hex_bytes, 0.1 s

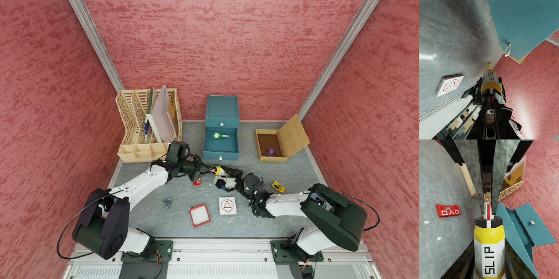R 63 676 349, -68 21 71, 34 -77 55, 38. L 9 645 339, 88 47 12, 32 -76 57, 13. Camera 799, 1 78 63, 100 -1 0

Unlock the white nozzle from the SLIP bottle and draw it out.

804803800800800800FFF7FE8007F0800800800FFF
